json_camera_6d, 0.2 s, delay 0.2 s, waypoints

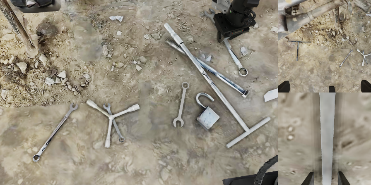R 265 -170 845, -3 41 91, 95 -28 15, 32. L -370 -123 255, -9 -5 99, 99 -10 8, 94. Camera 698, 3 -43 -90
{"right": {"position": [0.265, -0.170, 0.845], "rotation": [-0.318, -0.869, 0.379, 0.948, -0.280, 0.154], "gripper": 0.032}, "left": {"position": [-0.370, -0.123, 0.255], "rotation": [-0.095, -0.994, -0.058, 0.991, -0.100, 0.084], "gripper": 0.094}}

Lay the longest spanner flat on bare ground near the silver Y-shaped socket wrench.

{"right": {"position": [0.266, -0.173, 0.846], "rotation": [-0.309, -0.874, 0.375, 0.951, -0.272, 0.149], "gripper": 0.032}, "left": {"position": [-0.370, -0.123, 0.255], "rotation": [-0.095, -0.994, -0.058, 0.991, -0.100, 0.084], "gripper": 0.094}}
